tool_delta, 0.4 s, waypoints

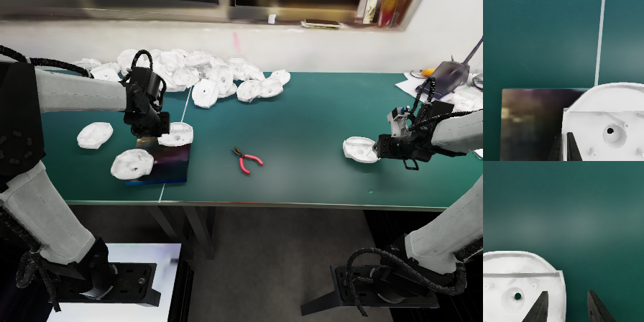R 451 526 465, 7 79 61, 99 0 -11, 37. L -267 495 508, -11 87 47, 99 7 9, 5. Camera 563, 0 79 62, 100 0 0

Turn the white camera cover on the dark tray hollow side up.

R500500500500500500501 L507511502493503499495
